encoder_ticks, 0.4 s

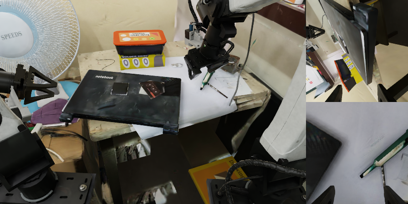R joints 15 96 65 -41 2 -13, 355 -141 78, 32 5 -95, 45 -89 10, 66. L joints 46 121 68 -80 55 -113, 264 302 58, 31 -85 -42, 17 48 -86, 47. Camera -196 0 439, 74 1 -67, 3 -100 3
2218,3136,2790,1583,2069,1900,66,2566,3424,2823,1139,2676,765,47

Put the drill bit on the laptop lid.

2128,3247,2902,1421,2039,1746,57,2566,3424,2823,1139,2676,765,47
